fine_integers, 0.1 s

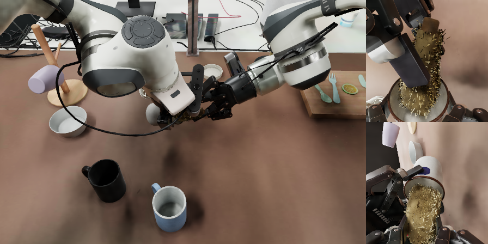R 472 -4 161, -26 89 -39, -7 -42 -91, 42. L 501 57 122, 34 -9 -93, -93 9 -35, 77. Camera -10 -3 676, 65 4 -76, 4 -100 -1
47192,-430,16118,-19791,-1015,3005,4232,50113,5688,12173,-19409,21627,-4414,7687

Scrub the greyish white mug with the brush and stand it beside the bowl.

47963,1304,14713,-19818,-1024,2995,162,50116,5698,12161,-19404,21632,-4411,3706
